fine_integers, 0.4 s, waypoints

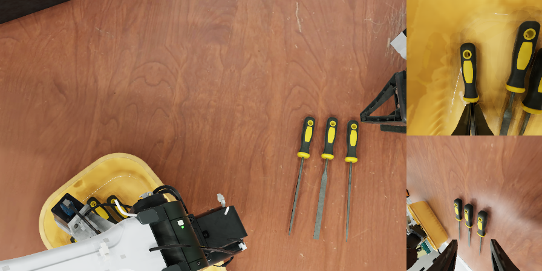R 409 -190 60, -18 61 -77, 8 -77 -63, 41. L 160 122 17, -6 36 -93, 87 -44 -22, 5. Camera 144 0 756, 28 5 -96, 18 -98 0
40914,-19031,5982,-24527,-1730,1901,4137,15971,12208,1733,-24040,-14203,-1891,512

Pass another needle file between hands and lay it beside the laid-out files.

38351,-15627,8533,-24939,-3138,2600,4252,16249,11575,4900,-25229,-14648,-2089,0
